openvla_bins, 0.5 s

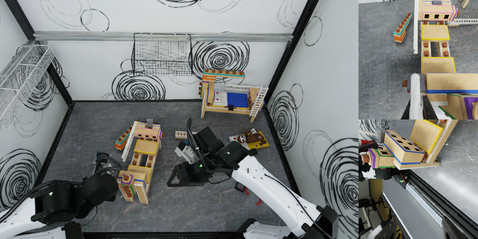R -7 210 688, -70 54 47, 65 21 73, 56. L -237 202 715, 10 -12 99, 99 11 -9, 10. Camera 897, 1 -64 -77

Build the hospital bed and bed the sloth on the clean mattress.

128 128 128 128 128 128 158 129 122 125 134 130 123 119
